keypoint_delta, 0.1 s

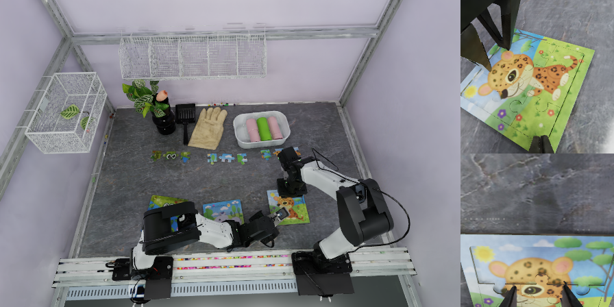R 219 933 400, -2 100 7, 100 2 8, 32. L 165 934 297, 66 57 49, 52 13 -84, 0. Camera 970, 0 85 53, 100 0 0

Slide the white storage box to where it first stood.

R499499501505501500496501499 L501499499502500500502500500
